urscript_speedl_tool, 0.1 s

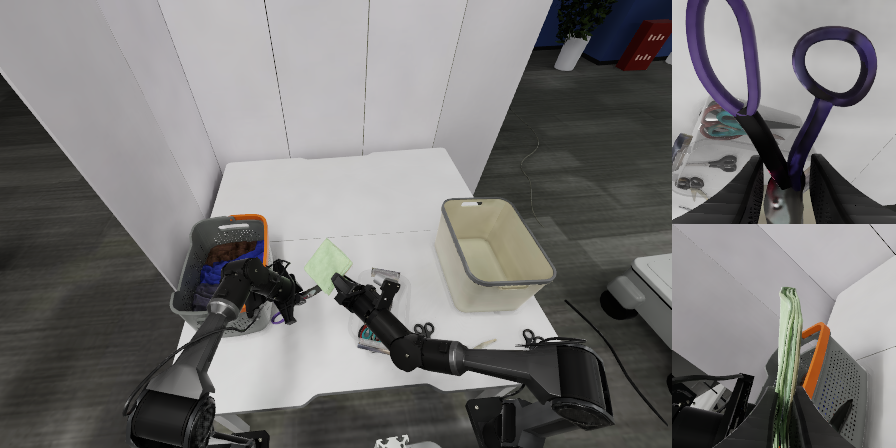R -7 605 391, -62 4 78, 51 77 37, 6. L -115 694 398, 39 89 26, -28 -16 95, 26. Camera 936, -2 73 69, 100 3 0

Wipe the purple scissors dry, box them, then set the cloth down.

speedl(in_tool([-0.030, -0.002, 0.004, 0.00, 0.00, 0.00]), a=5) # right
rq_move(255) # right
speedl(in_tool([0.005, 0.000, -0.003, -0.02, -0.01, -0.10]), a=5) # left
rq_move(255) # left
